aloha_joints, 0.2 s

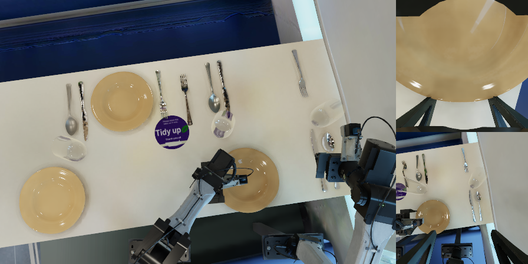R joints -14 77 99 -84 -5 -11, 274 -278 306, 46 -2 -89, -2 -100 0, 92. L joints -37 98 55 -43 7 49, 223 33 20, -1 -15 -99, -100 -5 2, 92. Camera 188 97 1196, 18 -1 -98, -3 -100 0
[-0.650, 1.706, 0.959, -0.743, 0.128, 0.861, 1.00, -0.239, 1.347, 1.721, -1.473, -0.095, -0.190, 1.00]

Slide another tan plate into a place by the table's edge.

[-0.757, 1.825, 1.112, -0.733, 0.100, 0.641, 1.00, -0.239, 1.347, 1.721, -1.473, -0.095, -0.190, 1.00]
